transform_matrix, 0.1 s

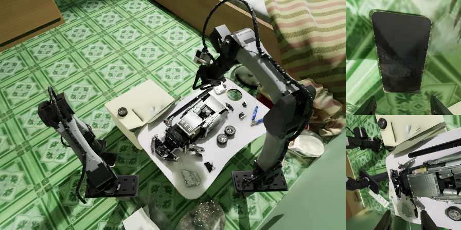R 304 -63 512, -5 55 -83, 33 -78 -54, 38. L 213 438 74, -1 -2 -100, 99 -14 0, 66. Camera -181 34 1121, 52 1 -86, -3 -100 -3
right matrix: 0.944 0.326 -0.049 0.304 0.298 -0.780 0.551 -0.063 0.141 -0.535 -0.833 0.512; gripper: 0.038
left matrix: 0.144 0.990 -0.007 0.213 0.989 -0.144 -0.019 0.438 -0.020 -0.005 -1.000 0.074; gripper: 0.066

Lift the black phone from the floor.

right matrix: 0.944 0.325 -0.050 0.304 0.298 -0.780 0.551 -0.063 0.140 -0.535 -0.833 0.512; gripper: 0.037
left matrix: 0.153 0.988 -0.006 0.213 0.988 -0.153 -0.012 0.440 -0.013 -0.004 -1.000 0.070; gripper: 0.093
